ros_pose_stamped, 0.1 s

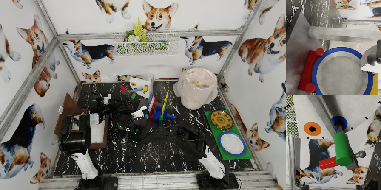R 369 143 223, 100 -4 -3, -3 -13 -99, 45. L 421 187 137, 49 -84 -26, 13 -22 97, 39. Camera -128 69 894, 63 -1 -77, -3 -100 -1
right_pose: {position: {x: 0.3690, y: 0.1433, z: 0.2233}, orientation: {x: -0.529, y: 0.483, z: -0.534, w: 0.449}}
right_gripper: {position: 0.0448}
left_pose: {position: {x: 0.4209, y: 0.1871, z: 0.1370}, orientation: {x: 0.765, y: 0.205, z: 0.159, w: 0.589}}
left_gripper: {position: 0.0394}

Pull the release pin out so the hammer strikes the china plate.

right_pose: {position: {x: 0.3710, y: 0.1390, z: 0.2189}, orientation: {x: -0.524, y: 0.490, z: -0.538, w: 0.442}}
right_gripper: {position: 0.0452}
left_pose: {position: {x: 0.4209, y: 0.1872, z: 0.1384}, orientation: {x: 0.765, y: 0.204, z: 0.156, w: 0.591}}
left_gripper: {position: 0.0407}
